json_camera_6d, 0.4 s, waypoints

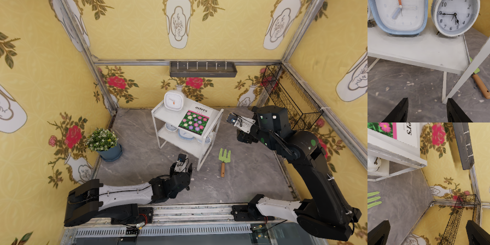R 251 -6 624, -11 -32 94, 36 -89 -27, 92. L 12 212 782, 36 -41 84, 93 24 -28, 50. Camera 894, 1 -64 -77
{"right": {"position": [0.251, -0.006, 0.624], "rotation": [-0.926, -0.311, -0.214, 0.362, -0.894, -0.266], "gripper": 0.092}, "left": {"position": [0.012, 0.212, 0.782], "rotation": [0.081, -0.880, -0.468, 0.930, 0.236, -0.283], "gripper": 0.050}}

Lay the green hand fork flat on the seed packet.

{"right": {"position": [0.274, -0.042, 0.634], "rotation": [-0.890, -0.333, -0.310, 0.414, -0.876, -0.246], "gripper": 0.092}, "left": {"position": [0.047, 0.238, 0.785], "rotation": [0.078, -0.898, -0.432, 0.959, 0.187, -0.215], "gripper": 0.050}}
